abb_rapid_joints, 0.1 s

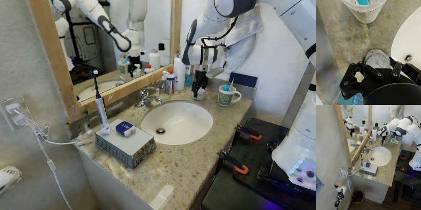R joints 2 46 -35 -109 40 141 -53, 512 -321 22, -2 0 -100, 8 100 0, 87. Camera 116 584 516, 54 -67 -51, -78 -63 -1
MoveAbsJ [2.4,46.5,-34.7,-109.4,40.1,141.4,-53.0], vmax, fine, tool0;
g_MoveTo 87.5;

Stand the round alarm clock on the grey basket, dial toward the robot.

MoveAbsJ [2.0,47.1,-34.3,-108.8,40.7,142.5,-53.7], vmax, fine, tool0;
